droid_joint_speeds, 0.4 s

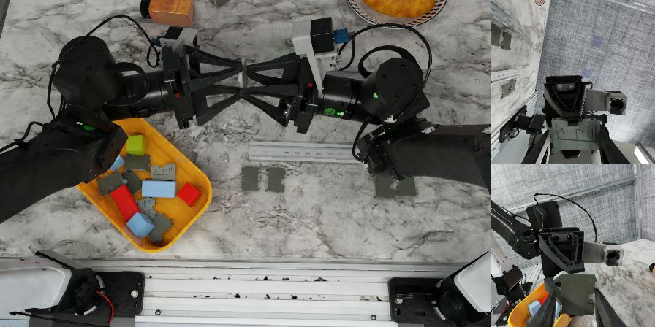R joints 31 101 37 77 -51 26, 283 19 216, 13 98 13, 96 -9 -26, 36. L joints -21 83 35 45 58 -101, 284 41 219, 19 -98 -4, 25 1 97, 46. Camera 7 -6 712, 30 6 -95, 2 -100 -5

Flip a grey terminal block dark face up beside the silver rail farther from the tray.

[0.00, 0.00, 0.00, 0.00, 0.01, -0.01, 0.75, 0.00, 0.02, 0.00, 0.05, 0.01, -0.04, 0.33]
